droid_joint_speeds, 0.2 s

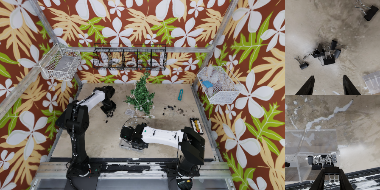R joints 68 95 67 -61 14 81, 144 -47 84, 21 -7 -98, -22 -97 2, 24. L joints -15 120 96 -65 0 -58, 387 198 59, -1 0 -100, 66 -76 0, 44. Camera -116 -51 891, 64 0 -77, 0 -100 0

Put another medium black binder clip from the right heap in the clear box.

[-0.01, 0.05, 0.03, 0.06, 0.00, -0.09, 0.86, 0.00, 0.00, 0.02, 0.00, -0.01, -0.02, 0.51]
